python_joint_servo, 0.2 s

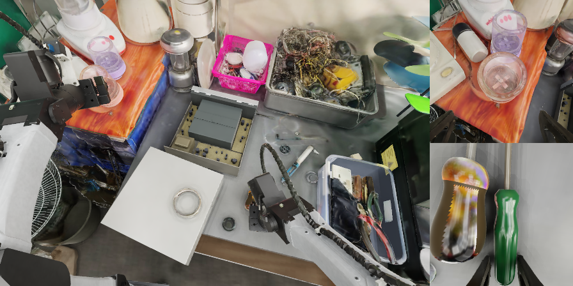R joints 27 85 42 -39 4 25, 228 -125 14, 16 0 -99, 4 -100 0, 32. L joints 18 93 87 -28 1 -1, 464 376 277, 80 23 -56, 30 -95 3, 93. Camera 84 9 699, 50 4 -86, 9 -100 1
right.servo_j([0.476, 1.478, 0.728, -0.676, 0.070, 0.433])
right.gripper.move(0.032)
left.servo_j([0.318, 1.627, 1.527, -0.493, 0.026, -0.016])
left.gripper.move(0.093)

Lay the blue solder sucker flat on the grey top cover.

right.servo_j([0.473, 1.481, 0.735, -0.685, 0.069, 0.430])
right.gripper.move(0.033)
